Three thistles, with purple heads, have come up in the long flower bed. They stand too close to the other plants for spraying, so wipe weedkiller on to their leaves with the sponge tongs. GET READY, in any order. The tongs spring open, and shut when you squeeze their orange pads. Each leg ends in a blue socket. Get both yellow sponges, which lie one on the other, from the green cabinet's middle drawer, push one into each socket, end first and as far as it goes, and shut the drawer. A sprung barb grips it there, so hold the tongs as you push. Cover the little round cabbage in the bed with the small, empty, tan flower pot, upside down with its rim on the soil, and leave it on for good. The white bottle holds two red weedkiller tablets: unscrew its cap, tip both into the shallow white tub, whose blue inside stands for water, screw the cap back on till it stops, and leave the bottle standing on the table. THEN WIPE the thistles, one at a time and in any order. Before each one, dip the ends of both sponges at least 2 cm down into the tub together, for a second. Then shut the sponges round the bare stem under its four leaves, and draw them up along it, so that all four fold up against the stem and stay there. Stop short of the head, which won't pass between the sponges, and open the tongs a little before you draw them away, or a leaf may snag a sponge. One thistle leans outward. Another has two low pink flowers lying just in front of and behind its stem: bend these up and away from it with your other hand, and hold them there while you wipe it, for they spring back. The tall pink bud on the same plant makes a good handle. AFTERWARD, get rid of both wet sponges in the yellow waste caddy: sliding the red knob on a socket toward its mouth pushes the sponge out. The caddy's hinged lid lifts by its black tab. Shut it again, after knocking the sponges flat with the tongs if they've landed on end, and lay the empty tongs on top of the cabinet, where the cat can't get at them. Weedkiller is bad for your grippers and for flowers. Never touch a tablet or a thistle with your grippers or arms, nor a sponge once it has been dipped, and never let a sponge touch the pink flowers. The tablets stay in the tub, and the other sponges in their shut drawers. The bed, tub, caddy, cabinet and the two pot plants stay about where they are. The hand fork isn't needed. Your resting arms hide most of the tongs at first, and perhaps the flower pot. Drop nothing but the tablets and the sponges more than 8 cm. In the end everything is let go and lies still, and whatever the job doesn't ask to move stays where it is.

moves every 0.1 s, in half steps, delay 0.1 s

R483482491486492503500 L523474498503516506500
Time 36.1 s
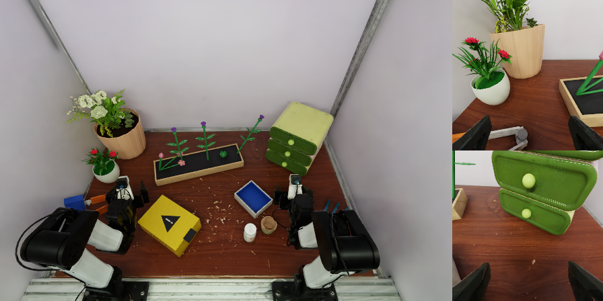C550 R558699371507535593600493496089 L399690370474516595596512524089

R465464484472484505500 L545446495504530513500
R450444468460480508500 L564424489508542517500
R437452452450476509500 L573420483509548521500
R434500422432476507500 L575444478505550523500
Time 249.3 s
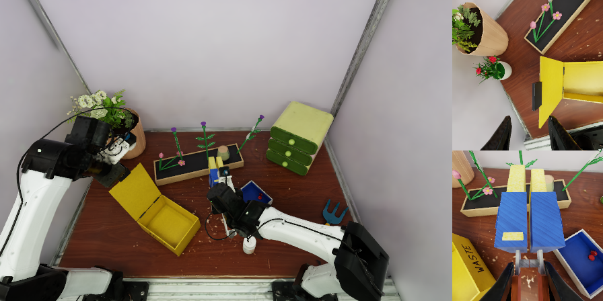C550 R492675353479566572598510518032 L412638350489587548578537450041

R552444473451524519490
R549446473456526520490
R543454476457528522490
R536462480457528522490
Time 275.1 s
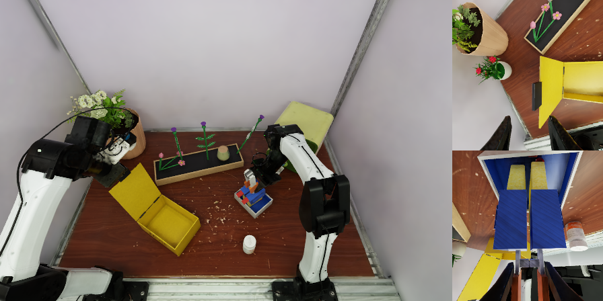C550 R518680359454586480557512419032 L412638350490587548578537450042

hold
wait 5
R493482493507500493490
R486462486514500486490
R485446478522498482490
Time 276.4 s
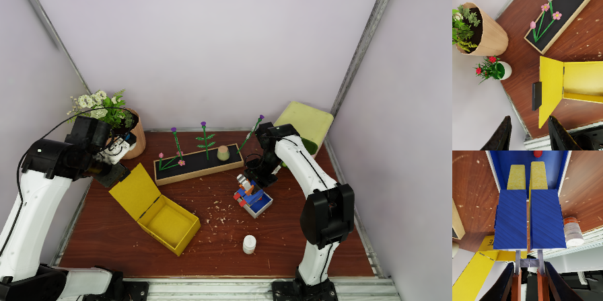C550 R515673353462592486562514423032 L412638350490587548578537450042

R490440493553482480490
R480452525551476481490
R472456546550472480490
R466454560553466483490
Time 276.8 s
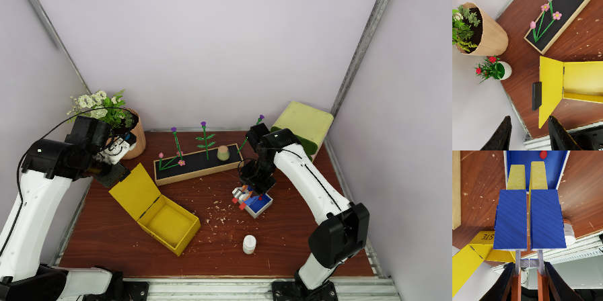C550 R511665347472596500574521436032 L412638350490587548578537450042

R460460566554462484490
R460474563550460483490
R460480563551460481490
R456478567553460483490
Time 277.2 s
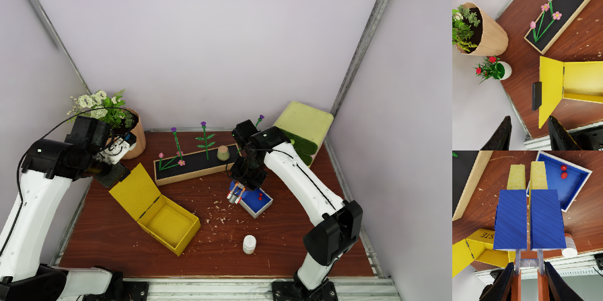C550 R506663351478597509586524454032 L412638350490587548578537450042

R453478570556460483490
R450484575557460484490
R447490578557460484490
R446500579557462484490
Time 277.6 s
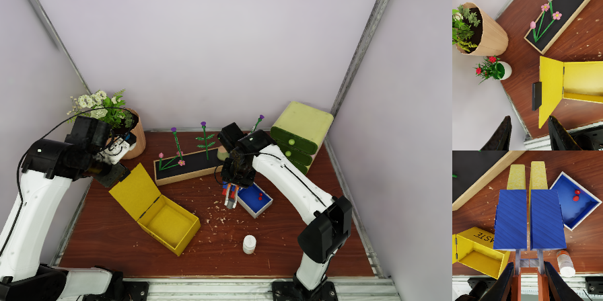C550 R500665356483597520595521478032 L412638350490587548578537450042

R446512577556462483490
R443522576554462481490
R440524579556462483490
R442522581555466486490
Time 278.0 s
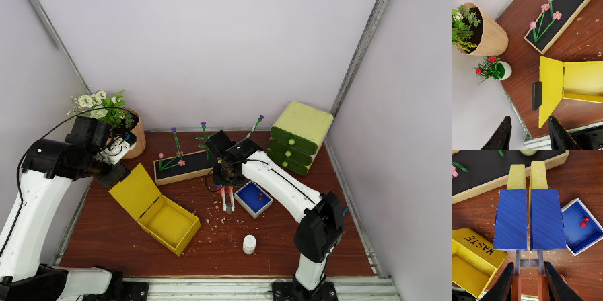C550 R493672361487594531599513503032 L412638350490587548578537450042

R447516575554472490490
R452504571551478493490
R458490563545484498490
R463484557540490501490
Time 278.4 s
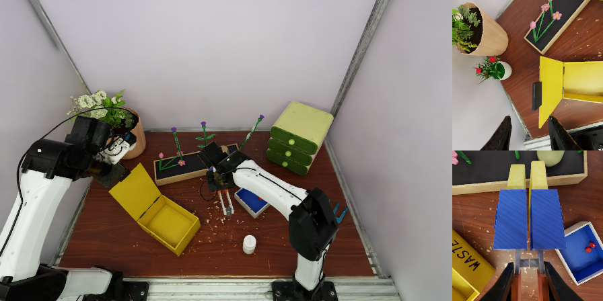C550 R488682365488591540598503521032 L412638350490587548578537450042

R469482552534494504490
R474484545531498504490
R475486540528498503490
R477486536527500505514
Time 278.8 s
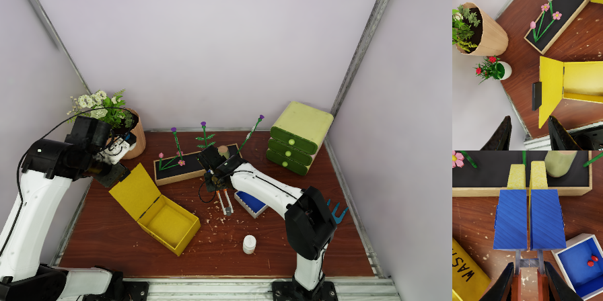C550 R486685368488588545596500526032 L412638350490587548578537450042

R478484535525502506509
R479484533524504508507
R479480533522504506500
R479476533522504506500
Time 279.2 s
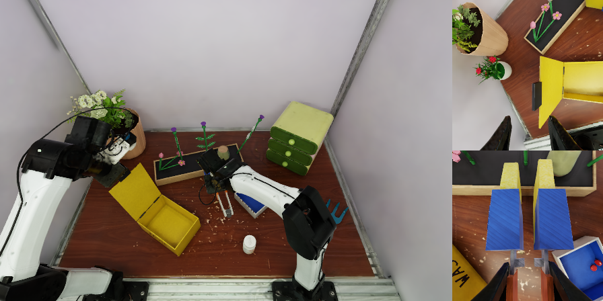C550 R486688368487588546596500527042 L412638350490587548578537450042

R481472532522504506500
R481470532522504506500
R482468531522504506500
R484468529522504506500
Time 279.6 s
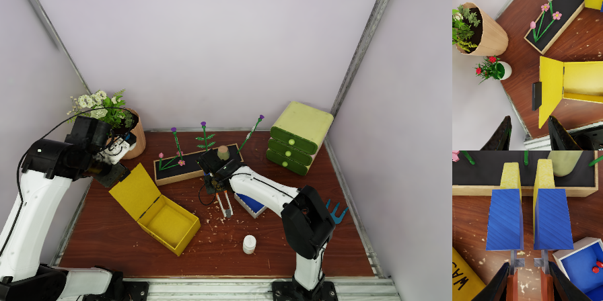C550 R486688369487587547596499527042 L412638350490587548578537450042

R484470527520504506500
R488476522514504506500
R493482515510502504500
R496486510506502503500
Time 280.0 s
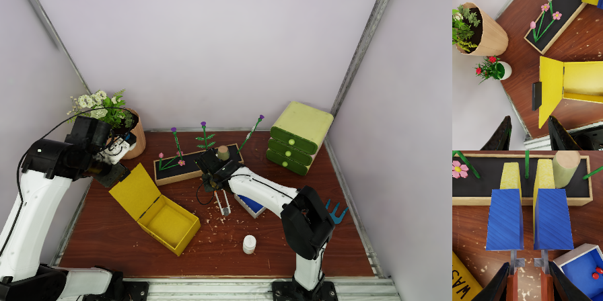C550 R484685371487583554597499526042 L412638350490587548578537450042

R497490506
R499492501
R497494500
R497494500
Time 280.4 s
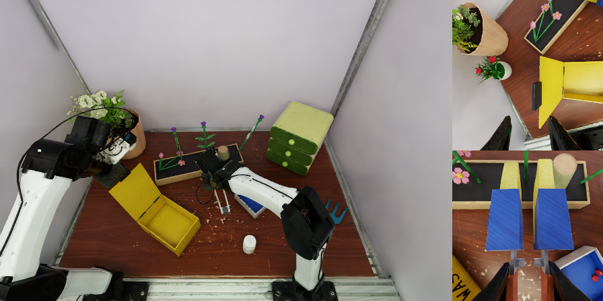C550 R484685372487583555597499525042 L412638350490587548578537450042

R497494500
R497494500
R497494500
R497494500
R497494500
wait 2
R502502496
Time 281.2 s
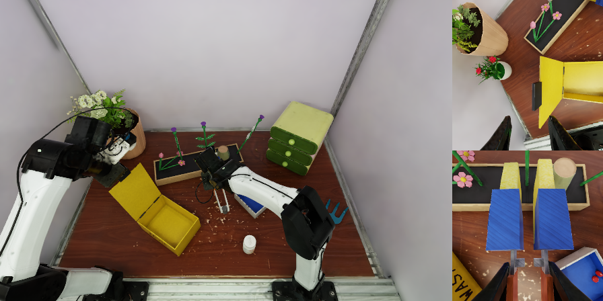C550 R483684372486582555597499525042 L412638350490587548578537450042

R503502497
hold
hold
hold
